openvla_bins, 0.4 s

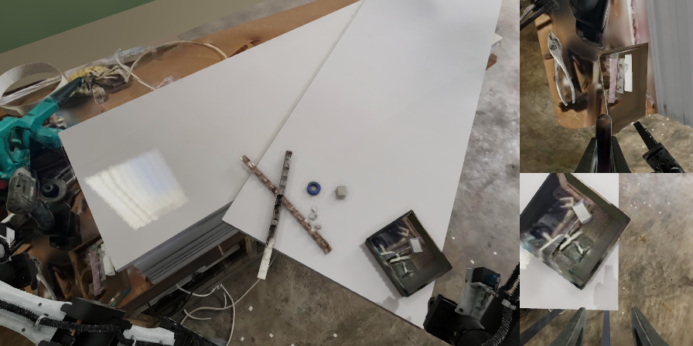R 370 273 587, 24 2 97, 88 41 -23, 42. L -537 232 681, -11 21 97, 91 -38 18, 12. Camera 970, 0 -50 -86

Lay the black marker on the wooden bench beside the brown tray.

128 128 128 128 128 128 115 113 143 158 124 132 110 15
